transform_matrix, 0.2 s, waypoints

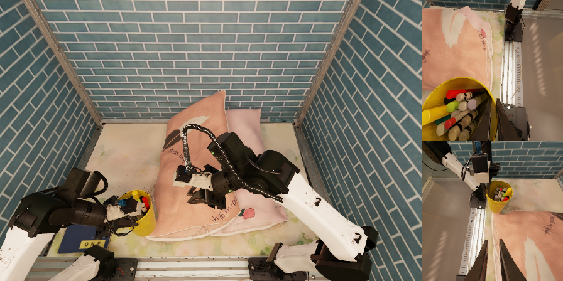R 118 -13 359, -4 75 -66, 100 4 -2, 20. L 85 160 261, 6 -67 -74, -100 -9 0, 8. Camera -118 -61 883, 64 -1 -77, -1 -100 0
right matrix: -0.012 0.999 -0.039 0.118 0.665 0.037 0.746 -0.013 0.747 -0.017 -0.665 0.359; gripper: 0.020
left matrix: 0.065 -0.996 0.060 0.085 -0.733 -0.089 -0.675 0.160 0.677 0.000 -0.736 0.261; gripper: 0.008

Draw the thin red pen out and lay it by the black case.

right matrix: -0.029 0.997 -0.073 0.112 0.680 0.073 0.729 0.006 0.733 -0.029 -0.680 0.347
left matrix: -0.060 -0.998 0.025 0.073 -0.720 0.026 -0.694 0.130 0.692 -0.060 -0.720 0.265; gripper: 0.000
